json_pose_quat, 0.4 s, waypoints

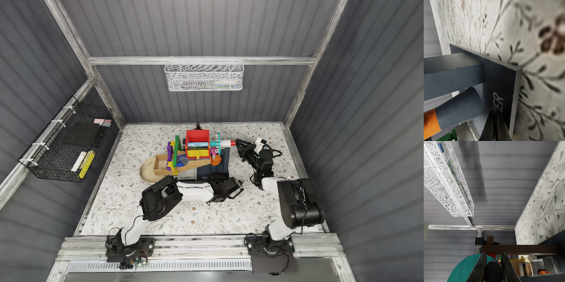R 423 -189 210, 85 52 0, 0 1 -100, 17. L 323 -91 19, 79 0 -61, -61 -1 -79, 0. Camera -119 -55 894, 63 0 -78, -1 -100 -1
{"right": {"position": [0.423, -0.189, 0.210], "rotation": [0.618, -0.614, 0.348, -0.345], "gripper": 0.017}, "left": {"position": [0.323, -0.091, 0.019], "rotation": [0.309, -0.637, 0.633, -0.313], "gripper": 0.000}}

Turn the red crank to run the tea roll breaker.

{"right": {"position": [0.436, -0.189, 0.233], "rotation": [0.618, -0.616, 0.346, -0.345], "gripper": 0.008}, "left": {"position": [0.320, -0.088, 0.010], "rotation": [0.300, -0.638, 0.643, -0.300]}}
